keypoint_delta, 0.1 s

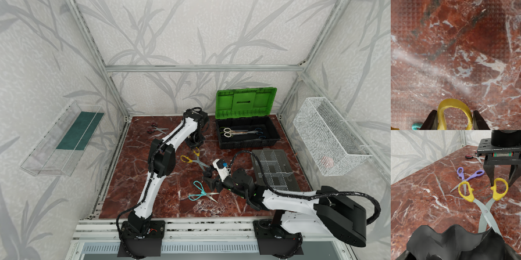R 56 726 325, -76 31 58, 64 18 75, 77. L -13 788 506, 0 100 -2, 84 1 54, 32. Camera 879, -1 77 63, 100 1 0

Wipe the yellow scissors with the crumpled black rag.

R502504499526511527474496468 L500500500473500483527500517
